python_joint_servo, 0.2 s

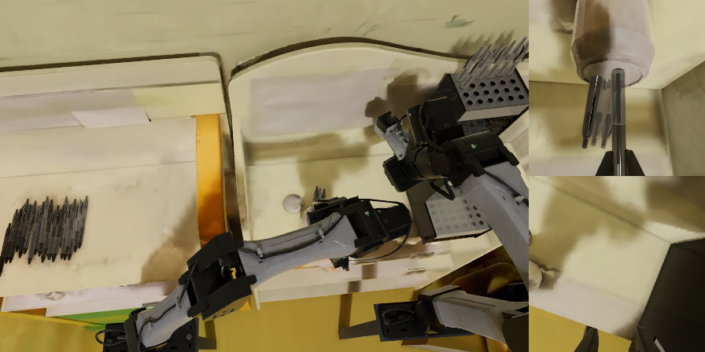R joints 12 76 73 -64 2 -15, 292 -249 192, 39 6 -92, 42 -90 12, 30. L joints -73 131 120 -77 -43 93, 245 -85 125, 66 19 -73, -26 97 1, 10. Camera -37 50 876, 44 -2 -90, -7 -100 -1
right.servo_j([0.213, 1.318, 1.272, -1.114, 0.035, -0.258])
right.gripper.move(0.030)
left.servo_j([-1.267, 2.281, 2.087, -1.347, -0.748, 1.618])
left.gripper.move(0.010)

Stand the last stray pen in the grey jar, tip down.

right.servo_j([0.208, 1.306, 1.278, -1.090, 0.013, -0.253])
left.servo_j([-1.278, 2.331, 2.105, -1.363, -0.805, 1.627])
left.gripper.move(0.000)
